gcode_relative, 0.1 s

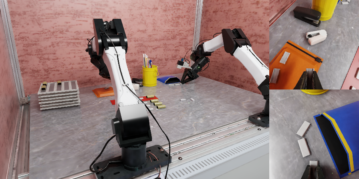R 535 -303 15, 25 60 -76, 92 -39 0, 13. L 550 127 82, 30 -67 -68, -90 -44 3, 13. Camera -370 485 360, 85 -42 -32, -44 -90 0

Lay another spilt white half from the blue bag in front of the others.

T1 G91 G1 X0.9 Y1.7 Z1.0 A0.7 B-0.2 C0.0 S6.5
T2 G91 G1 X-6.9 Y0.6 Z-4.1 A0.0 B0.2 C-0.8 S6.6
